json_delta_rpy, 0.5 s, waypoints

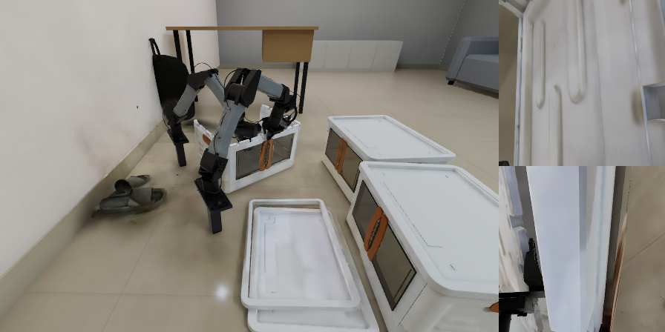R 374 -81 261, -9 36 -93, 14 -92 -37, 19. L 338 82 171, 53 46 -72, 10 -87 -48, 92. Camera -186 -976 728, 39 76 -52, 89 -46 0

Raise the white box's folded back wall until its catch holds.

{"right": {"position": {"x": 3.4, "y": -10.2, "z": -1.9}, "rotation": {"roll": -1.9, "pitch": -0.6, "yaw": -1.1}, "grip": 0.17}, "left": {"position": {"x": 8.7, "y": 20.4, "z": 58.6}, "rotation": {"roll": 6.7, "pitch": 0.5, "yaw": 0.3}}}
